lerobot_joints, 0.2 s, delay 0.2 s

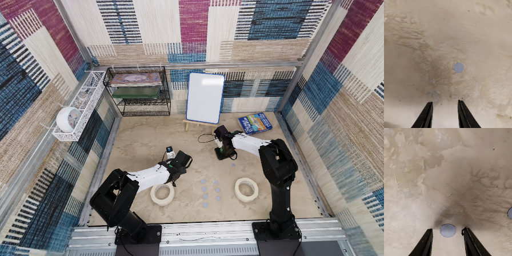R joints 27 118 81 -41 1 9, 380 -114 20, 18 8 -98, 31 -95 -2, 36. L joints -39 90 44 -17 -24 -49, 306 148 53, 56 5 -82, 24 -97 10, 33. Camera -120 55 908, 63 0 -78, -3 -100 -2
{"right_j1.pos": 27.3, "right_j2.pos": 117.7, "right_j3.pos": 81.3, "right_j4.pos": -41.3, "right_j5.pos": 1.3, "right_j6.pos": 9.2, "right_grip.pos": 39, "left_j1.pos": -38.7, "left_j2.pos": 90.1, "left_j3.pos": 44.4, "left_j4.pos": -17.0, "left_j5.pos": -24.0, "left_j6.pos": -48.5, "left_grip.pos": 35}

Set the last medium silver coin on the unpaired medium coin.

{"right_j1.pos": 27.5, "right_j2.pos": 118.7, "right_j3.pos": 80.9, "right_j4.pos": -41.4, "right_j5.pos": 1.5, "right_j6.pos": 9.3, "right_grip.pos": 39, "left_j1.pos": -38.7, "left_j2.pos": 90.1, "left_j3.pos": 44.4, "left_j4.pos": -17.0, "left_j5.pos": -24.0, "left_j6.pos": -48.5, "left_grip.pos": 36}
